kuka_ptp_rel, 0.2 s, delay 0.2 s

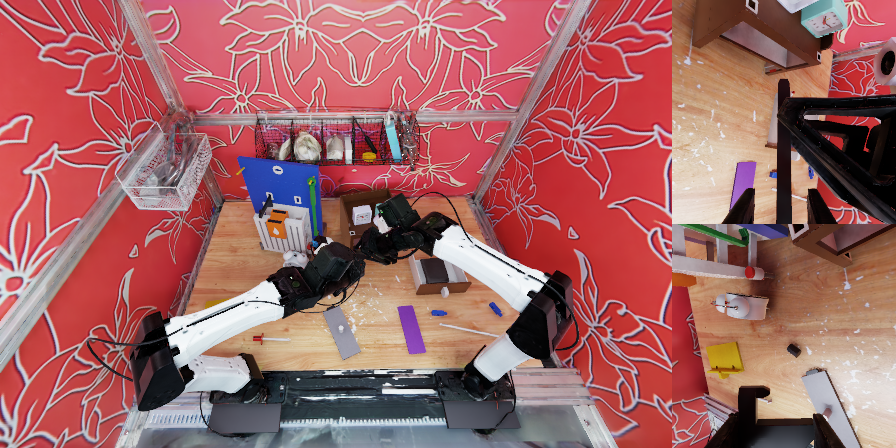R joints 39 91 84 -47 -17 55, 293 -10 227, 26 57 -78, -10 -79 -61, 45. L joints -56 71 57 -22 -12 -78, 239 9 239, 61 -54 -57, 17 -61 77, 31. Camera -153 63 862, 66 0 -75, -1 -100 -1

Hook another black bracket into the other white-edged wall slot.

R: GRIP(0.0)
L: PTP_REL {A1 0.15, A2 -0.07, A3 -0.11, A4 0.09, A5 0.13, A6 0.06}
L: GRIP(28.1)
